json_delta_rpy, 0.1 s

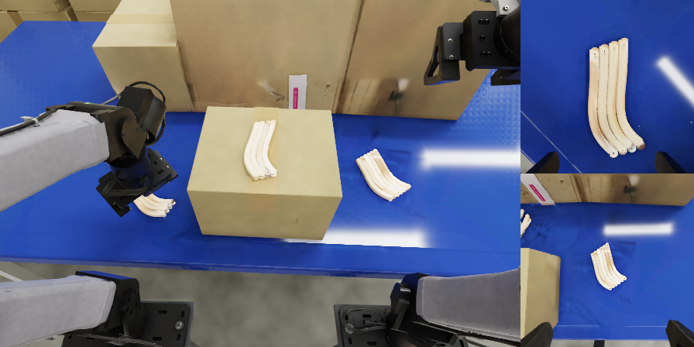R 274 -277 313, 49 -1 -87, -2 -100 0, 92. L 230 245 72, 23 24 -94, 73 -69 1, 76. Camera -79 1 556, 59 2 -80, 2 -100 -1

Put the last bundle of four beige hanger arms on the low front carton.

{"left": {"position": {"x": 4.8, "y": 5.2, "z": -4.7}, "rotation": {"roll": 0.0, "pitch": 0.1, "yaw": 0.1}}}
